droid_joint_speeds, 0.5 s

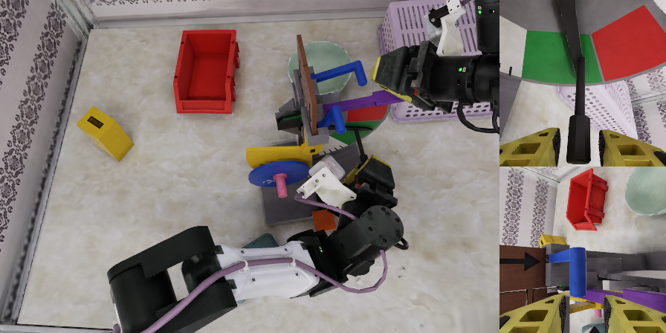R joints 17 93 87 -35 -38 39, 389 -80 279, 39 75 -53, 11 -61 -79, 26. L joints -65 113 57 33 -50 -80, 321 -74 127, 95 -20 -25, 11 -51 85, 26. Camera -2 15 853, 40 14 -91, 6 -99 -13

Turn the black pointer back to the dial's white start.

[0.00, 0.01, 0.00, 0.01, 0.00, 0.00, 0.72, 0.00, 0.00, 0.00, 0.00, 0.00, 0.00, 0.72]
